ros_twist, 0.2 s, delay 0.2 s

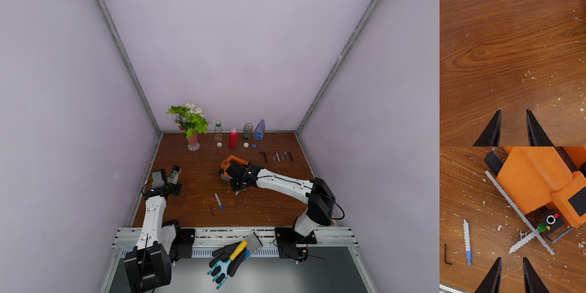R 236 -15 118, 30 13 -95, 37 -93 -1, 26. L 239 317 112, 55 -15 -82, -26 -97 0, 29. Camera -116 87 895, 63 -1 -78, -1 -100 1

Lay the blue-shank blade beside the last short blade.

right_twist: {linear: {x: -0.108, y: 0.117, z: -0.109}, angular: {x: -0.01, y: 0.01, z: 0.10}}
right_gripper: {position: 0.026}
left_twist: {linear: {x: 0.000, y: 0.000, z: 0.000}, angular: {x: 0.00, y: 0.00, z: 0.00}}
left_gripper: {position: 0.030}
